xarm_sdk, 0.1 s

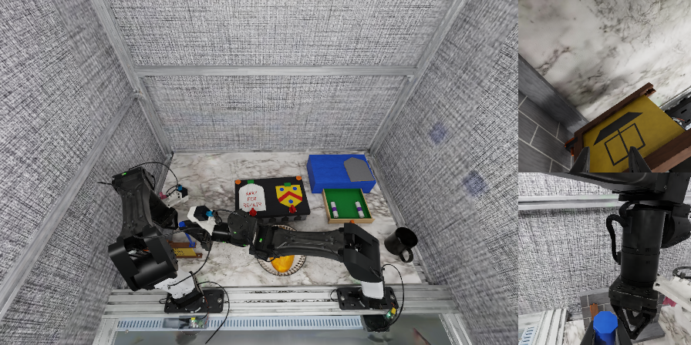R 145 293 303, 17 99 0, 99 -17 -2, 15. L 209 384 183, -8 -19 -98, -53 -82 21, 31. Camera -133 81 889, 63 -1 -77, -1 -100 0
right.set_servo_cartesian([145.2, 292.7, 302.7, -93.7, -88.8, -5.8])
right.set_gripper_position(137)
left.set_servo_cartesian([208.9, 384.4, 182.6, 168.0, -2.0, -32.2])
left.set_gripper_position(278)

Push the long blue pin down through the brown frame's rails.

right.set_servo_cartesian([146.2, 294.5, 293.8, -130.4, -88.9, 30.9])
right.set_gripper_position(0)
left.set_servo_cartesian([208.8, 384.3, 182.6, 167.9, -2.1, -32.3])
left.set_gripper_position(275)
